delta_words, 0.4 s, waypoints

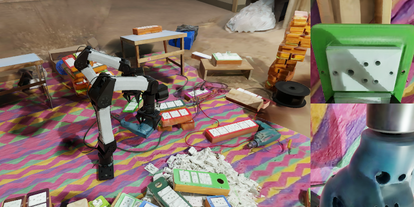R -35 771 1000, -4 100 -4, 89 2 -45, 73. L -135 815 1310, 15 99 -3, 94 -16 -30, 56. Camera 906, 0 54 84, 100 0 0

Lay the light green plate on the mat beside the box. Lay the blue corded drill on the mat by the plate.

R left 27 up 14 away 27 tipaway 3 ccw 15 tipright 3 close 41 L left 35 down 3 near 56 tipnear 4 ccw 3 tipleft 1 close 41
